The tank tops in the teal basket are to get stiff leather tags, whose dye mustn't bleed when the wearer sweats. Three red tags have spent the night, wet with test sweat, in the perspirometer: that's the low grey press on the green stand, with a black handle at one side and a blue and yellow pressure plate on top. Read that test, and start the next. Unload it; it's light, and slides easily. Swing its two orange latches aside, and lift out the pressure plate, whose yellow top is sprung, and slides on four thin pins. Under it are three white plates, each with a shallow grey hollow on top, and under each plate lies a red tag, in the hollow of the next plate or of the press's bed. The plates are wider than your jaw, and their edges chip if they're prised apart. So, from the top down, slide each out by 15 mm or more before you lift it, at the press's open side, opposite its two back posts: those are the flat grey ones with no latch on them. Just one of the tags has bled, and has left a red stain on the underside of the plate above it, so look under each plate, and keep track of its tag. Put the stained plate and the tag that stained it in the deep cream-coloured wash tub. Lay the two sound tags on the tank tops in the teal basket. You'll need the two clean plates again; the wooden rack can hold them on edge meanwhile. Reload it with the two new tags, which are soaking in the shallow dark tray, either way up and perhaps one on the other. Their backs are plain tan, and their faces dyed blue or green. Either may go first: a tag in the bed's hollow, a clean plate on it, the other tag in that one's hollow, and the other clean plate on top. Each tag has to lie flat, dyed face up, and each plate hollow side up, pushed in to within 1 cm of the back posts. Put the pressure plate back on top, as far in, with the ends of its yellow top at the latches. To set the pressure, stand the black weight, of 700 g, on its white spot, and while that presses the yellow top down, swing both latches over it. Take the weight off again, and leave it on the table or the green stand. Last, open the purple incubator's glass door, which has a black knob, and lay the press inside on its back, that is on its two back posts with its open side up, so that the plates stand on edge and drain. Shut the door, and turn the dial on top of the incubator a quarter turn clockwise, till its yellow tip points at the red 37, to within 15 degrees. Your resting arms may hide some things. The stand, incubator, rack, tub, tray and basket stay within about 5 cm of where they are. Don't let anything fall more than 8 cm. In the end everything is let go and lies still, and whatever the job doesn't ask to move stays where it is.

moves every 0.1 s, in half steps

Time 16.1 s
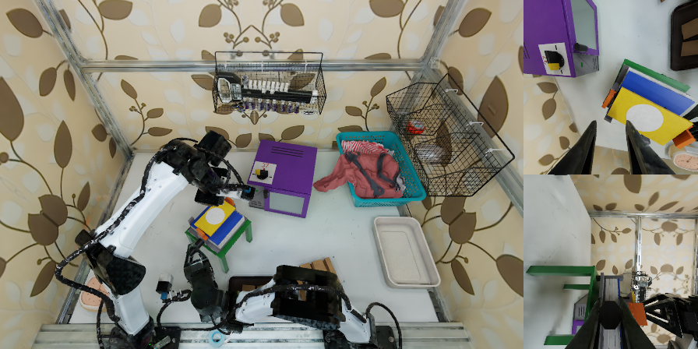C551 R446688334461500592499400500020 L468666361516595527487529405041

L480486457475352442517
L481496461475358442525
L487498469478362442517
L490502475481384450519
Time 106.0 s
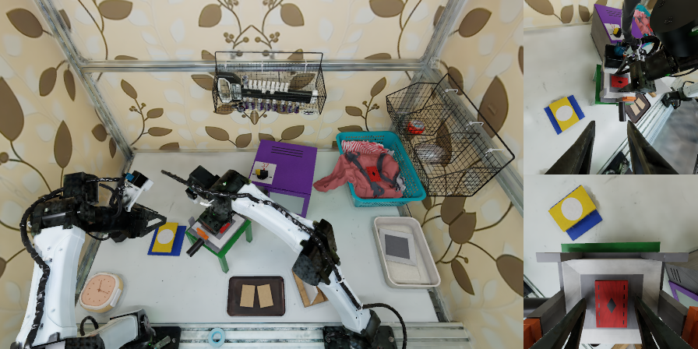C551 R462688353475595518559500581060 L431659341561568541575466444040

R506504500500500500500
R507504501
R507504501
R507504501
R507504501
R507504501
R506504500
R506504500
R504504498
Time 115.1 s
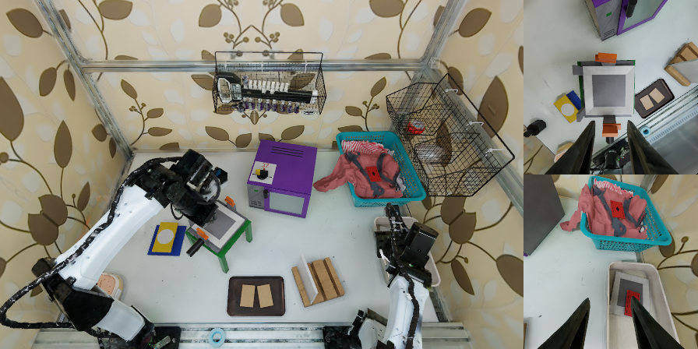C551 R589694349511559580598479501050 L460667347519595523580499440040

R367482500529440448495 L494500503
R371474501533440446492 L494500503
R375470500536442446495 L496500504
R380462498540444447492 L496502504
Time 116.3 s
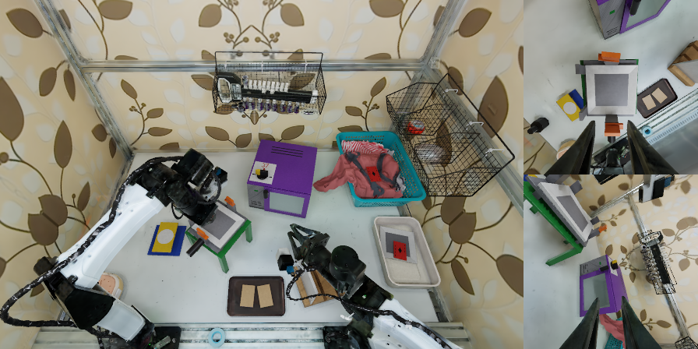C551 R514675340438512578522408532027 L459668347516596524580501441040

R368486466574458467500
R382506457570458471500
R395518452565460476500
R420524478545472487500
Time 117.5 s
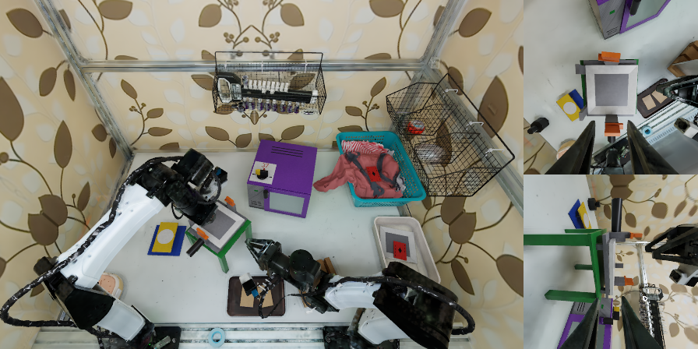C551 R486688337420510559493400506027 L459668347516596524580501441040

hold
hold
hold
hold
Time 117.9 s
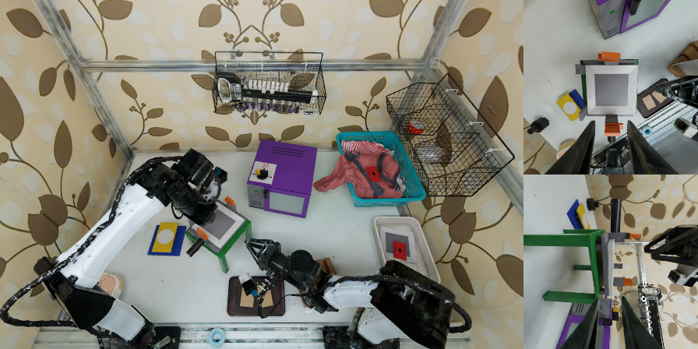C551 R486688337420508559494400505027 L459668347516596524580501441040

hold
hold
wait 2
R492504506497500497500 L501510514501502499500
R484504512 L503520527501506496500
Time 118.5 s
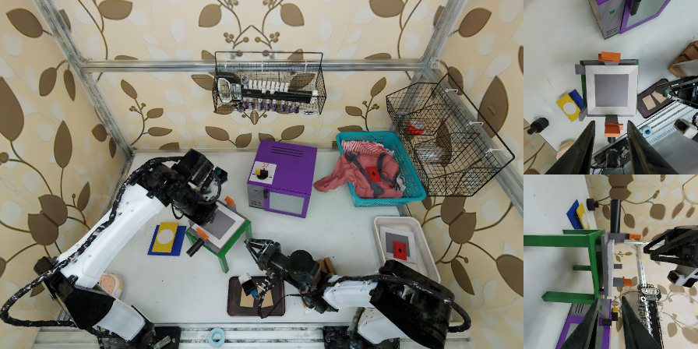C551 R485688337420508559493400505027 L459668348516596524580501440040

R468500523496500496500 L491550557497506494500
R459498530496500496500 L482574584493506493500
R460498529 L481588583493504496500
R466504526497500497500 L487588567494504495500
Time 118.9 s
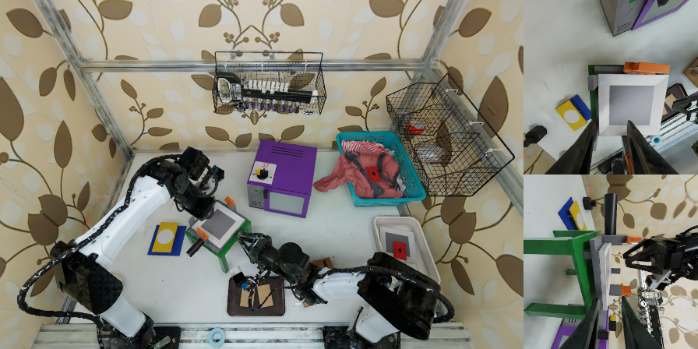C551 R479686341420508559494400505027 L455681358515597518581498442040

R477514519 L496562534498504496500
R482516516 L501538517501504496500
R489508512 L503518508
R495496509 L500508503500502497500
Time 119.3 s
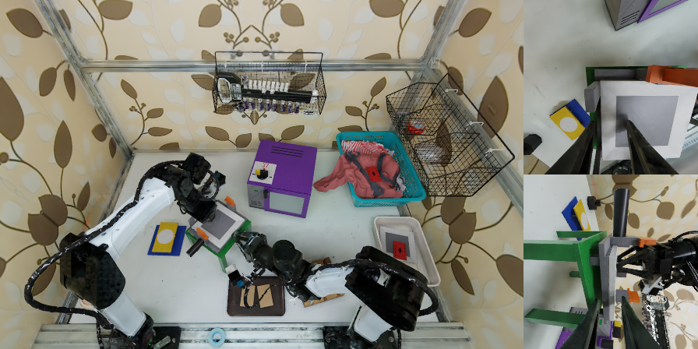C551 R476689343420511559491401507027 L455688360516597517581497441040

R499490507
R500490506
R500490506
R500492506
R500492506
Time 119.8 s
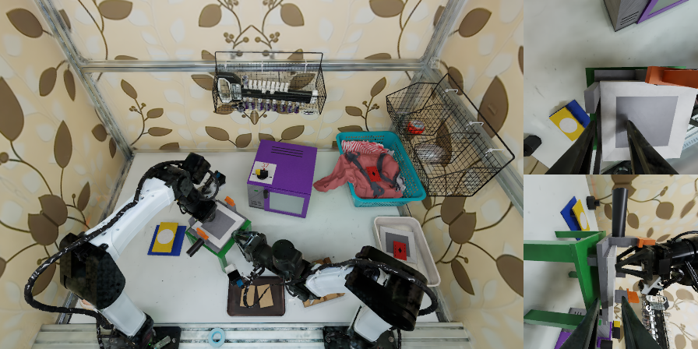C551 R476689343420511559491401506027 L455688360516597516580497441040

R500494503
hold
hold
hold
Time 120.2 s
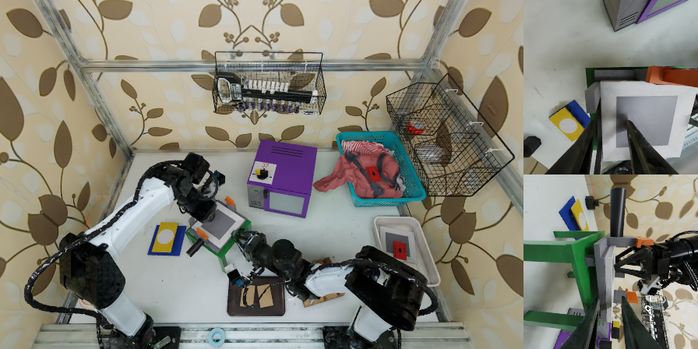C551 R476688343420510559492401506027 L454688360517597516580496440040

L504498498
L507496495500498500500
L515496489
L522496485500496500500
L530496479
L534496474
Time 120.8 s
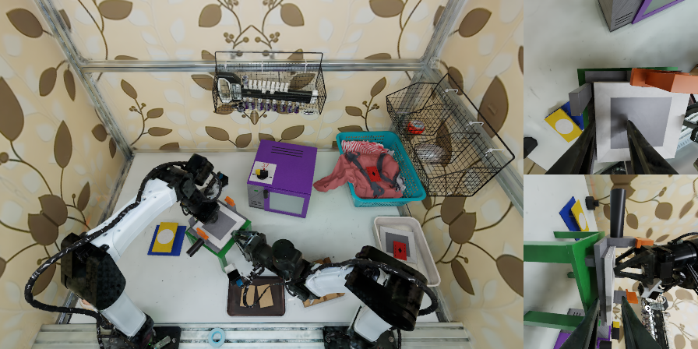C551 R476688343420510559492401506027 L458688358517597516580495440040

L529496475
L524496476
L513496482501498501500
L507496487
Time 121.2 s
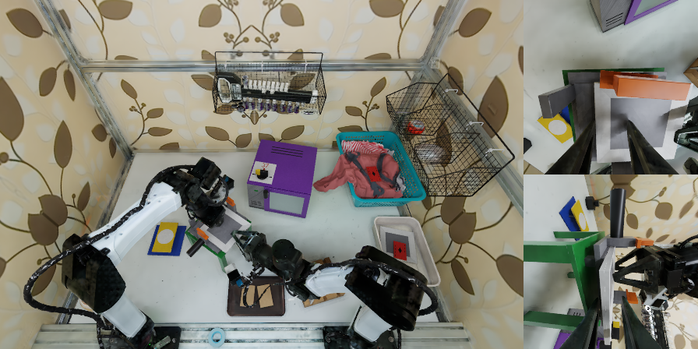C551 R476688343420510559492401506027 L461688356518597516580495440040

L501496493
L501496493
L495484487497498503500
L491474483496498504500
L485444475497498506500
L483416474499498507500
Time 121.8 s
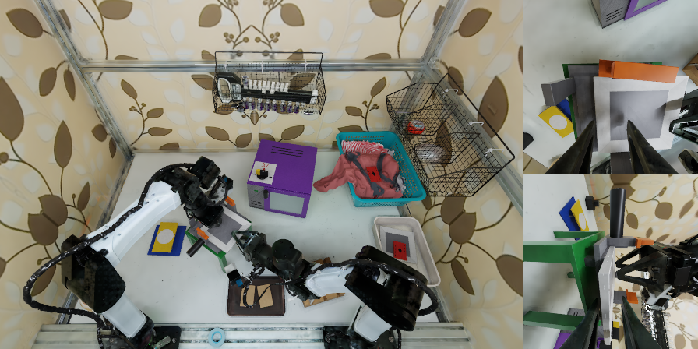C551 R476688343420510559492401506027 L461685354516598514580495441040

L483394468506498505500
L481388458509496505500
L481404456509496505500
L483414460510496504500
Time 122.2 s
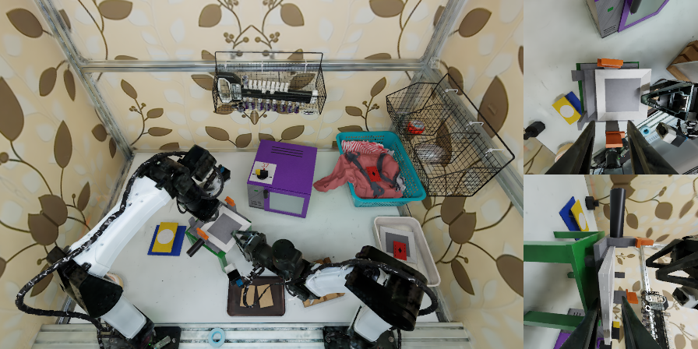C551 R476688343420510559492401506027 L461669350517597519580497440040

L488438475510496504500
L491454486509498502500
L493472493506498503500
L493480496504498501500
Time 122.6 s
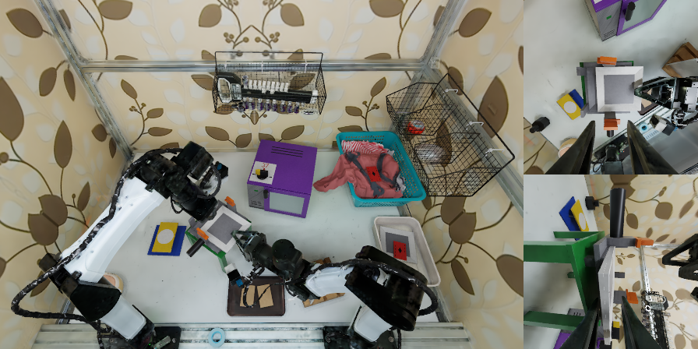C551 R476688343420510559492401506027 L460663348517596521580499440040

L493486499
L494486500
L494484500504498501500
L496484502504498501500
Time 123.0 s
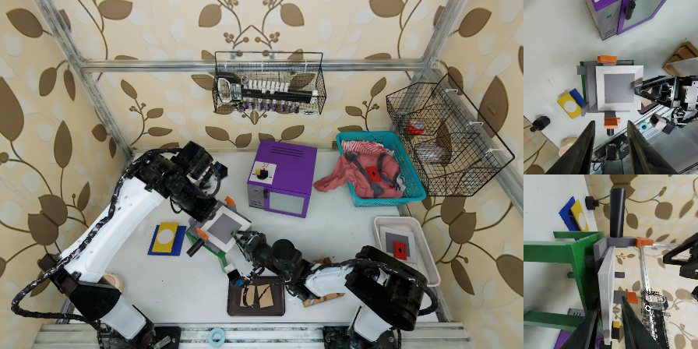C551 R476688343420510559492401506027 L460663347517596521580499440040

L496488502
L497494500
hold
hold
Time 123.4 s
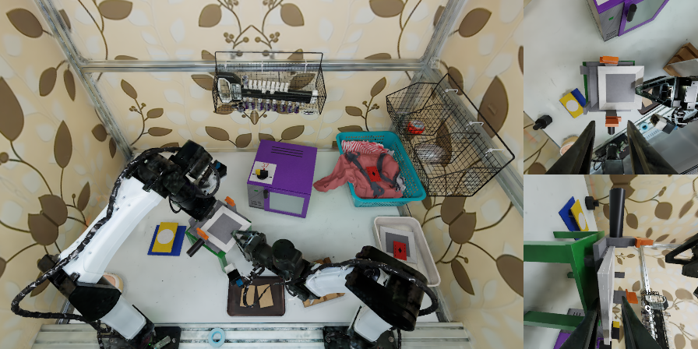C551 R476688343420510559492401506027 L460662347516596522580500440040

hold
hold
R500502500500500500486
R500504500500500500486
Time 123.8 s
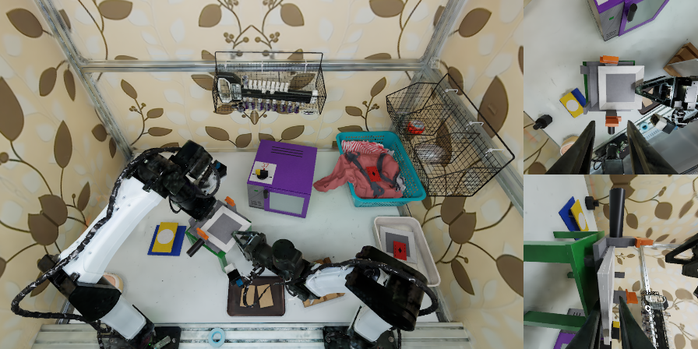C551 R476688343420510559492401506017 L460662347516596523580501440040

R500504500500500500481
R500504500499500499487
R500504500499500499494
R500504500499500499494
R505496494503500503494
R511486491505500507494
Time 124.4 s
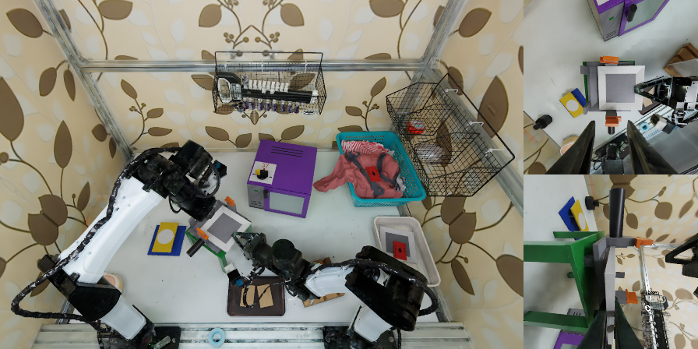C551 R476688343420510559492401506007 L460662347516596523580501440040

R540492471503500503494
R566500452500500500494
R585502437497500494494
R589508435493502490494
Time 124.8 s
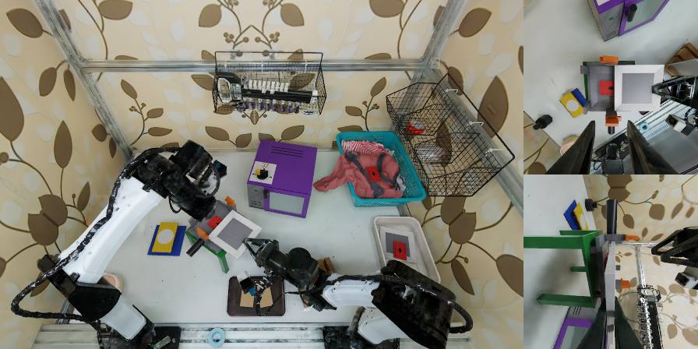C551 R486685336419508559494400505007 L460662347516596523580501440040

R587514444483506489494 L499496501504502490500
R583526454473510488494 L497492503508504483500
R578536471457518491494 L477490495513506465500
R577546484443526494494 L459490492515508454500
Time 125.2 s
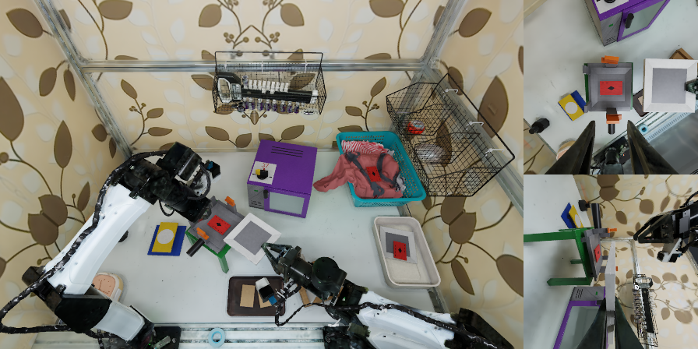C551 R499678329422507562500401512007 L456660346525593527581496441040

R579552494430532496494 L444490487516508447500
R579544499425536502494 L446484485517512443500
R584530501421540506494 L450488484517514443500
R589530500415544509494 L450494484516516444500
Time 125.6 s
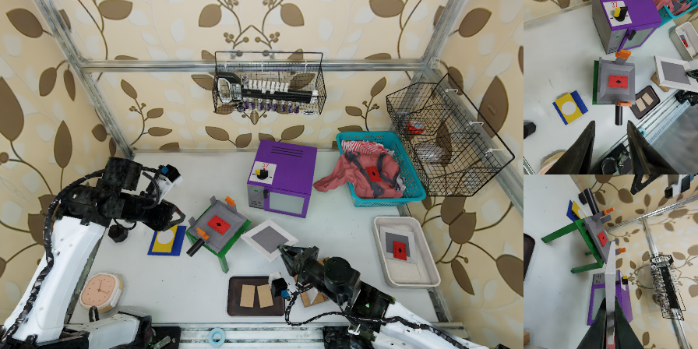C551 R511677328430522568512410541007 L440658342545581537581480445040

R589536497408546508494 L458498486513514453500
R586544492404546507494 L464498489514512458500
R580546487403544506494 L480502492509512470500
R571546481401542504494 L487508493503508476500
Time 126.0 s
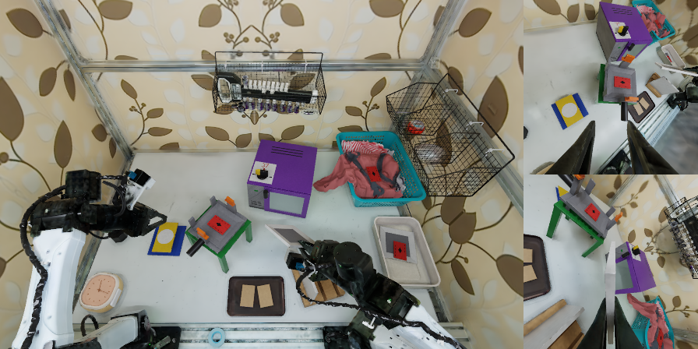C551 R524676331446546571533434568007 L430658342556571543579471446040

R564544475400542503494 L501508496501508484500
R559540468400540503494 L506510497497506489500
R556534459401540504494 L507510498497506492500
R555530452403542506494 L507508498497504492500
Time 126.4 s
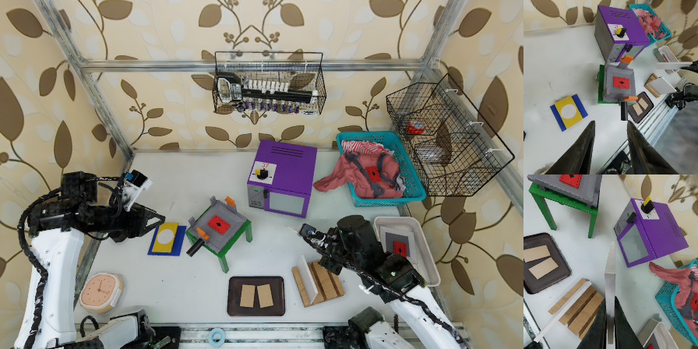C551 R535677332461573556554469578007 L430658341558569543578470445040

R548526444404540507494 L507508498497504492500
R547522440404540510494 L507508498497504492500
R544522437406540511494 L507508498497504492500
R537522436407542515494 L506508500497504492500
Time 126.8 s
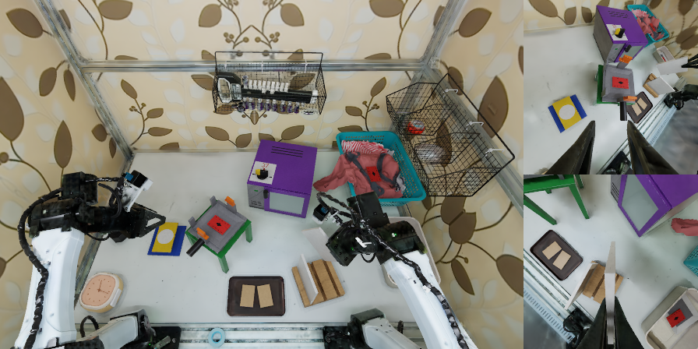C551 R544679330469590531574503567007 L431658341559568543577468444040

R530532438409540520494 L504506501497502494500
R526538442412542525494 L503504503
R520550448416542529494
R514560456422540532494
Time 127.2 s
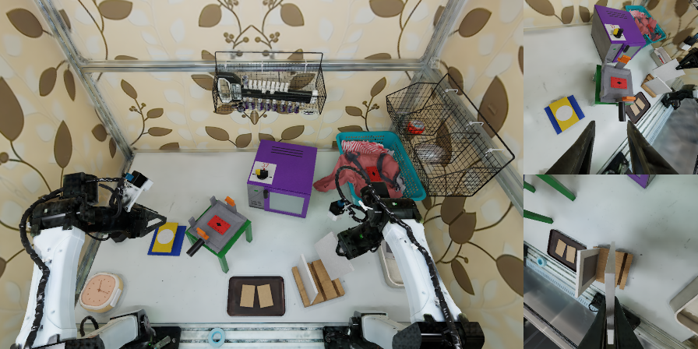C551 R551686328464593504587532538007 L431658341561568541576466444040

R502554459443524524494
R494548459461510516494
R486524462476500511494
R485510470483498509494
